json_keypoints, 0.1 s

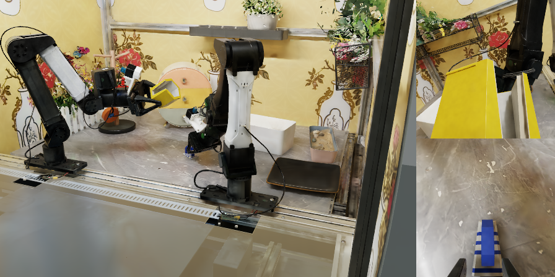R 248 -68 37, 36 65 -67, 87 -49 -2, 34. L 182 17 225, 18 -98 7, -93 -19 -33, 68. Camera -887 -568 528, 87 34 -34, 37 -93 0
{"right": {"points": [205.2, -146.9, 116.7, 224.2, -55.1, 37.1, 271.5, -81.6, 36.2]}, "left": {"points": [160.8, 134.3, 216.7, 141.3, 8.2, 211.1, 222.5, 24.9, 239.7]}}

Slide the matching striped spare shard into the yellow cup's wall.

{"right": {"points": [212.5, -137.8, 114.6, 232.7, -45.0, 36.4, 280.1, -71.8, 35.8]}, "left": {"points": [160.8, 134.4, 216.7, 146.0, 9.2, 212.6, 217.8, 23.9, 237.8]}}
